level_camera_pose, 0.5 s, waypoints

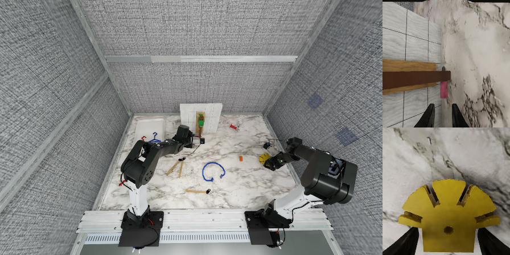R 498 771 350, -13 97 22, 86 0 51, 75. L 20 724 512, 49 61 62, 0 72 -70, 23. Camera 796, 0 77 64, 100 0 0
R625693337487597522586500551075 L505681378549561562500572430023

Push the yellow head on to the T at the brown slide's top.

R625693337487597522586500551033 L505681378549561562500572430024
